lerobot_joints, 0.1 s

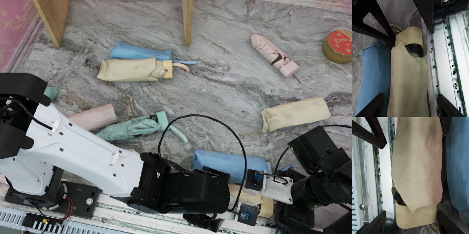R joints 41 49 22 -53 -20 -43, 59 -176 33, -11 36 -92, 99 -5 -14, 68. L joints -88 93 40 3 -14 19, 56 -74 44, 28 -62 -74, -92 6 -39, 70. Camera -120 4 706, 47 9 -88, 19 -98 1
{"right_j1.pos": 41.2, "right_j2.pos": 48.9, "right_j3.pos": 21.8, "right_j4.pos": -53.2, "right_j5.pos": -19.8, "right_j6.pos": -43.3, "right_grip.pos": 73, "left_j1.pos": -87.8, "left_j2.pos": 93.0, "left_j3.pos": 40.1, "left_j4.pos": 2.9, "left_j5.pos": -14.5, "left_j6.pos": 19.1, "left_grip.pos": 74}

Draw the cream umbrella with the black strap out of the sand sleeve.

{"right_j1.pos": 41.7, "right_j2.pos": 49.8, "right_j3.pos": 19.6, "right_j4.pos": -48.5, "right_j5.pos": -19.0, "right_j6.pos": -42.4, "right_grip.pos": 74, "left_j1.pos": -86.5, "left_j2.pos": 94.6, "left_j3.pos": 37.9, "left_j4.pos": 6.5, "left_j5.pos": -13.2, "left_j6.pos": 19.4, "left_grip.pos": 75}
